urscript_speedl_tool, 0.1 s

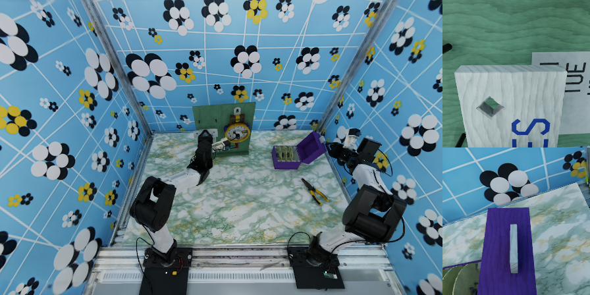R 520 676 566, -14 43 89, 92 39 -4, 25. L -87 646 616, -7 7 100, 1 100 -7, 45. Camera 893, -1 77 64, 100 2 0

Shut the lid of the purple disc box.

speedl(in_tool([-0.004, 0.001, -0.004, 0.00, 0.00, 0.00]), a=5) # right
rq_move(186) # right
speedl(in_tool([0.000, 0.000, 0.000, 0.00, 0.00, 0.00]), a=5) # left
rq_move(255) # left
